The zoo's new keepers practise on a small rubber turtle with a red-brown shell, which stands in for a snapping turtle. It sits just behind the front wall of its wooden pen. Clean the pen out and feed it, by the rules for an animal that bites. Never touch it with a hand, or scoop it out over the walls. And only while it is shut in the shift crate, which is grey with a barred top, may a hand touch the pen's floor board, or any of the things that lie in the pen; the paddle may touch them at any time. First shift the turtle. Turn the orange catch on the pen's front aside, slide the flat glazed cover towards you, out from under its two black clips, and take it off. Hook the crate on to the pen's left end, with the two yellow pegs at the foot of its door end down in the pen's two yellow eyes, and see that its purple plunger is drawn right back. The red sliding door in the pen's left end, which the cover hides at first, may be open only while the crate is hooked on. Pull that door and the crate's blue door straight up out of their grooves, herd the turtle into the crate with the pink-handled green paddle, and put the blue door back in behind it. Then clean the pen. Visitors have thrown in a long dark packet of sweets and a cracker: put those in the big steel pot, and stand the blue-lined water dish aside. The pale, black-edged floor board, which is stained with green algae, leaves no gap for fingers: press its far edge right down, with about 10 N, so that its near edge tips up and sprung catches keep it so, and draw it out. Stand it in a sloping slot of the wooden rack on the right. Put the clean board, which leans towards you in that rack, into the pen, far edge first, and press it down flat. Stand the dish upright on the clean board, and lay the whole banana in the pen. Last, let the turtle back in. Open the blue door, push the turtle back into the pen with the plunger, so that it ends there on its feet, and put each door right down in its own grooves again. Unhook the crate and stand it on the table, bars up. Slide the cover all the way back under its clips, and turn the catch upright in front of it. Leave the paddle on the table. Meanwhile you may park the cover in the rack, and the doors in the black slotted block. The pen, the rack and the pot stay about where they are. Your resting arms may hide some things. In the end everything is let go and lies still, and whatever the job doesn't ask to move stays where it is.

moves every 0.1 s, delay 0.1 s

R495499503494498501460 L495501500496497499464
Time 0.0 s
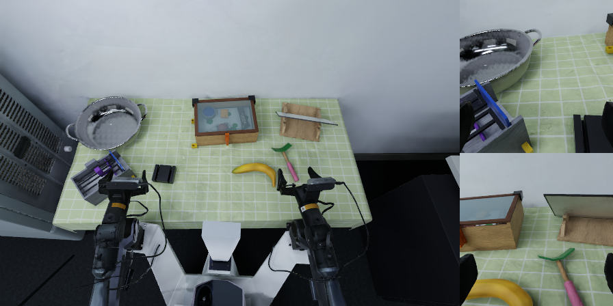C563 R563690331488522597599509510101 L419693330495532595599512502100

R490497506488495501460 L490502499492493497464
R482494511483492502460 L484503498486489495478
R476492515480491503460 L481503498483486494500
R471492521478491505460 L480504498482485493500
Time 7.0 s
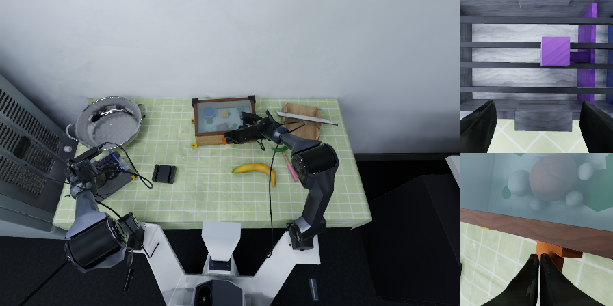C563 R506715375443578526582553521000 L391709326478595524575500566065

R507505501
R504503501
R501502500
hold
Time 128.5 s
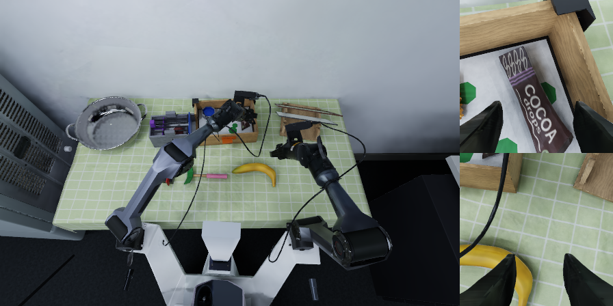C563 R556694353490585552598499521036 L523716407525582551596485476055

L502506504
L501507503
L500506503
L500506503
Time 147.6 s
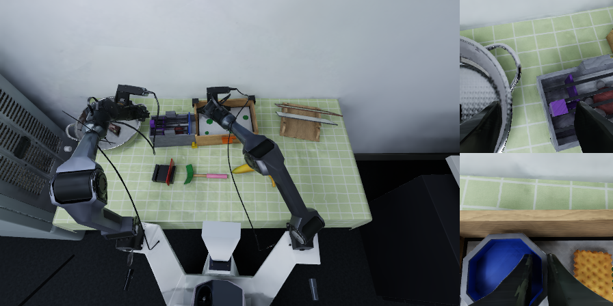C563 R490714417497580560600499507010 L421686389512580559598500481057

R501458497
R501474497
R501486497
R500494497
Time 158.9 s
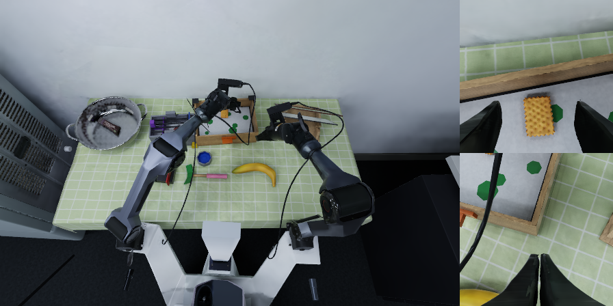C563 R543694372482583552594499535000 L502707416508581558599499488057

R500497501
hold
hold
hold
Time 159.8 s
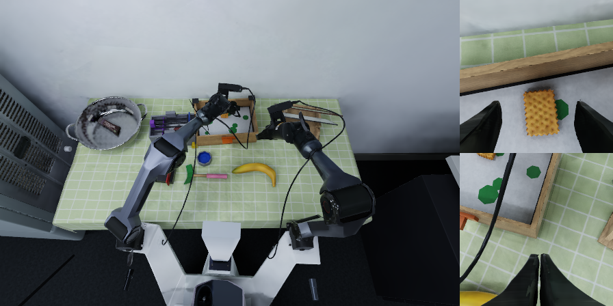C563 R543694372481583553594499535000 L501713415506582556599500488057

L501517502
L501515502
L501513502
L501509502
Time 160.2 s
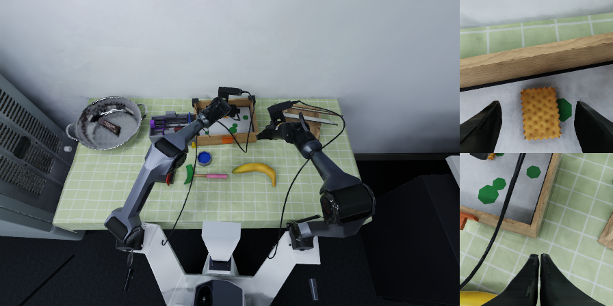C563 R543694372481583553594499535000 L501718415506582557599500489057

L501508501
L500509501
L500511501
L501510501
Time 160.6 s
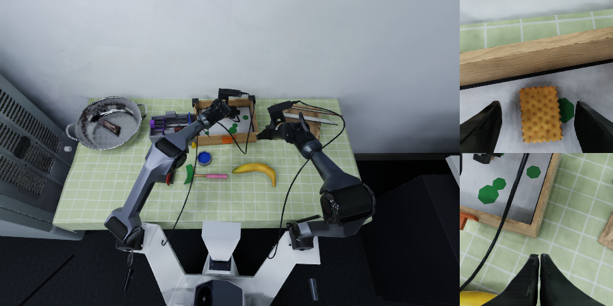C563 R543694372481583553594499535000 L501720415506582557599500489057

L500508501
L500505501
L500502501
L501502501
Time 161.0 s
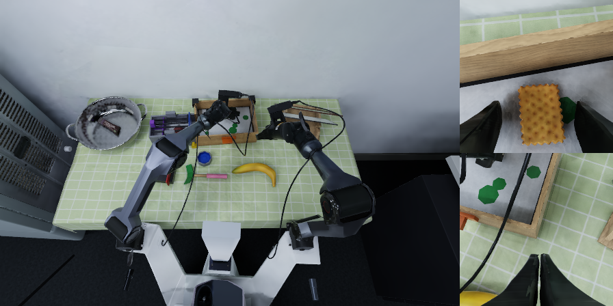C563 R543694372481583553594499535000 L501722415506582557599500489057

L500502501
hold
hold
hold
hold
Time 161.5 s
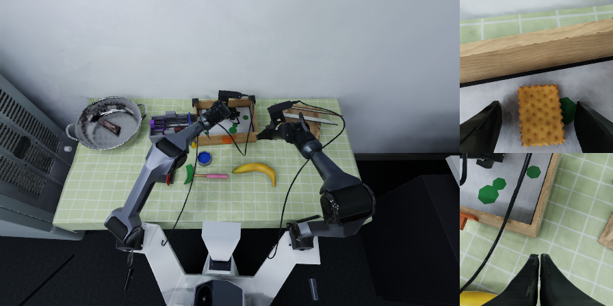C563 R543694372481583553594499535000 L501722415507582557599500489057

hold
hold
L500500500500500500467
L500499500500500500467
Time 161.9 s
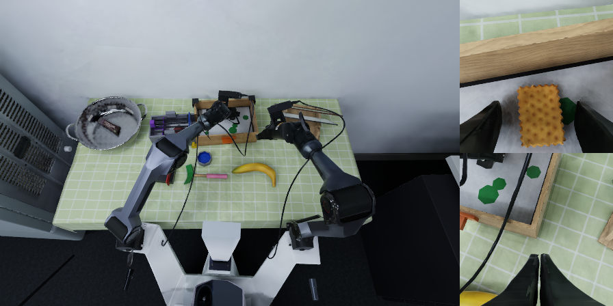C563 R543694372481583553594499535000 L501722415507582557599500489044

L500499500500500500480
L500500500500500500491
L500500500500500500491
L500499500500500500491
L500483500
L499468499
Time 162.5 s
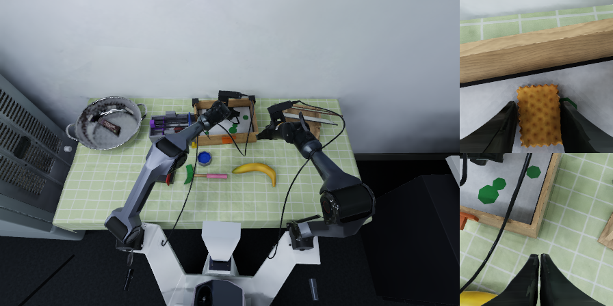C563 R543694372481583553594499535000 L501722415507582557599500489033

L499455499
L499448497
L499460497
L499475497
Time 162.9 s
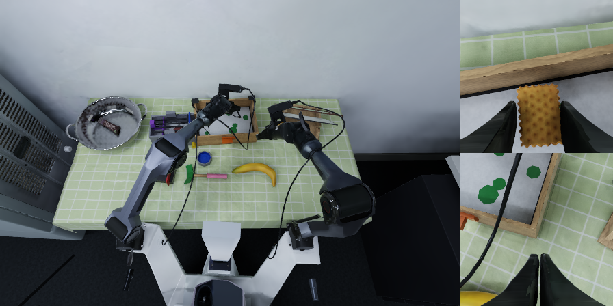C563 R543694372481583553594499535000 L501710416506581558599501489033

L500488498
L500494498
L500494498
L500495498
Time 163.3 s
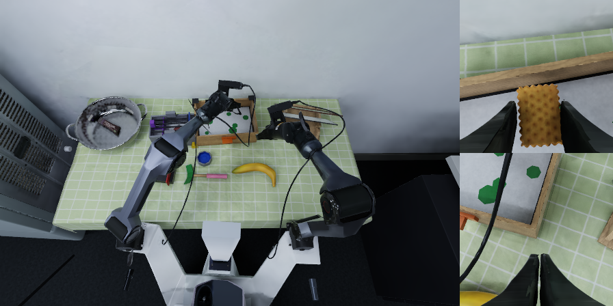C563 R543694372481583553594499535000 L501708416506581558599501489033

L500495499
L500495499
L501495500
L501496500
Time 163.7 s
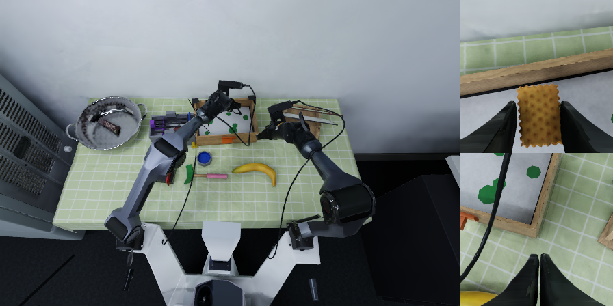C563 R543694372481583553594499535000 L502708415507582557599500489033

hold
hold
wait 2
L490491494
L480482487499499500490
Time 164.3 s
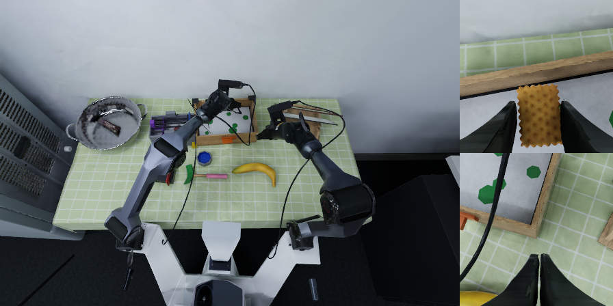C563 R543694372481583553594499535000 L501707414506582557599500489033

L482482487
L475484490499500500490
L468489490497501501490
L462491488496501502490
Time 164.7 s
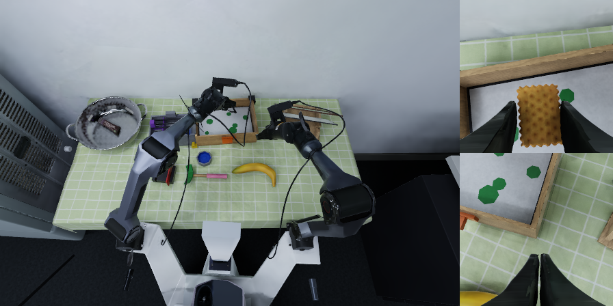C563 R543694372481583553594499535000 L493700409506583555599501489033

L471494492497501501490
L470498494497501501490
L466502494496502501490
L459504493495503502490
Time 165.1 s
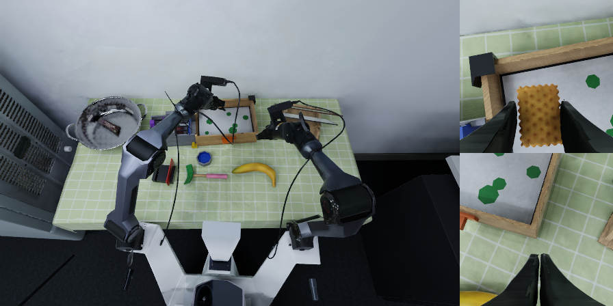C563 R543694372481583553594499535000 L482697406505586551599502487033

L468503496497502501490
L468503496497502501490
L465504495
L460504493497501500490
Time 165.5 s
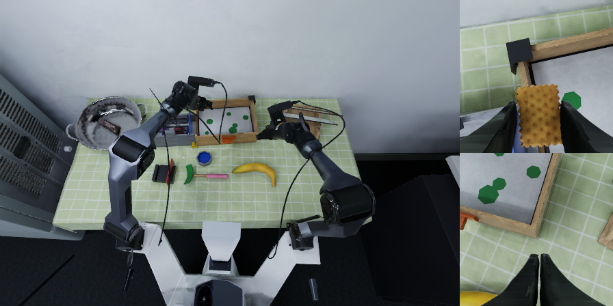C563 R543694372481583553594499535000 L470697404504588547599503485033

L468504496
L468503496498500500490
L465503495
L459504494498500500490
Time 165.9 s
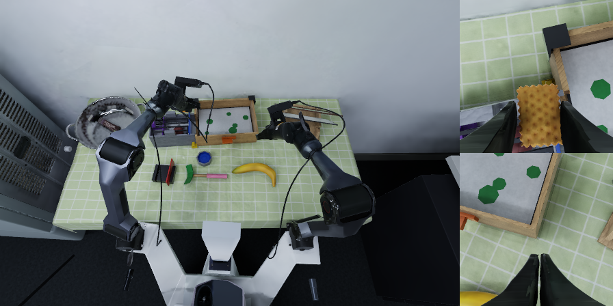C563 R543694372481583553594499535000 L459697402504589545599503485033

L467504496
L467504496
L465504495499499499490
L459504494
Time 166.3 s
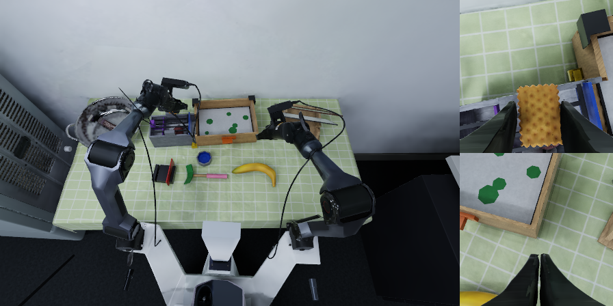C563 R543694372481583553594499535000 L447697400504590543599502485033

L468503496
R493502506 L468503495500498499490
R487503513 L465504495
R482505518 L459504493500497498490
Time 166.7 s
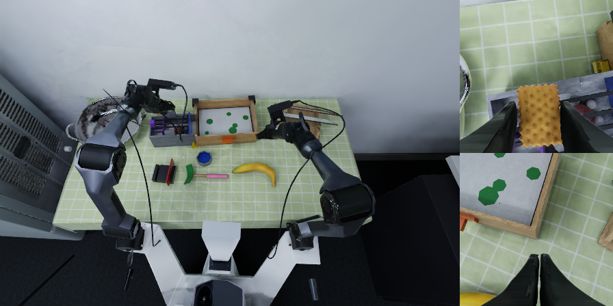C563 R542693374481583553594499534000 L436696398505590542599501487033

R485506515 L467504496
R481507519500501500500 L467504496501498499490
R476507524 L464505496502497499490
R471508529 L458505495502497499490
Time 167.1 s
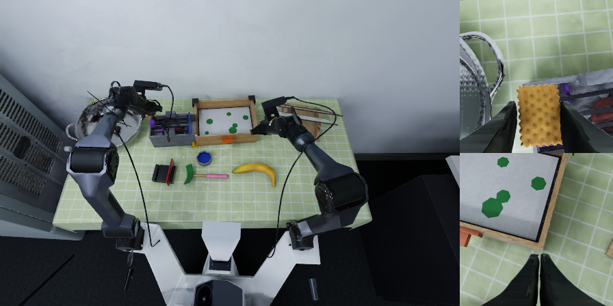C563 R536695380482583552594500533000 L424697396505590543599500490033

R478507522 L467505497502497500490
R478507523 L467506500501497500490
R475507525 L464509503501497500490
R471508529501501500500 L458511504501496499490
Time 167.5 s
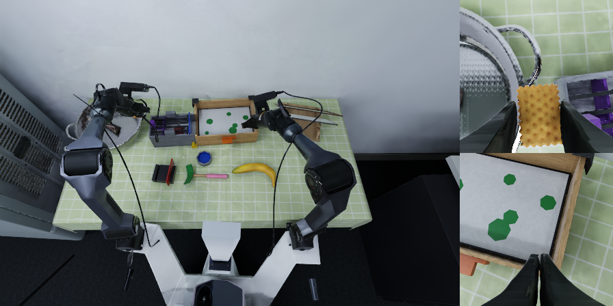C563 R529696388482583553594500533000 L412697395504589545600500493033

R477508520 L467512505501497500490
R477509519 L469516511500497500490
R476510522 L468519517
R472511526 L463522520500497499490
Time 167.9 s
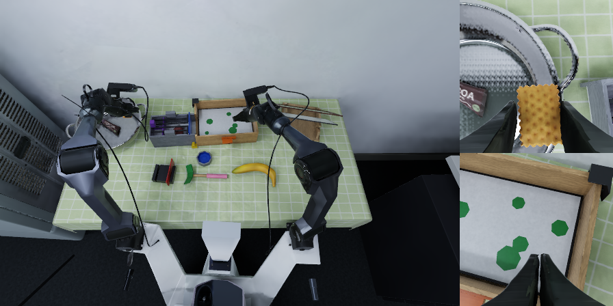C563 R521698397482582555595500532000 L402699398502589545600500495033

R478510518 L470520515
R477511519 L473521518499498499490
R474511522499501499500 L474523522498498500490
R471511526 L472526525
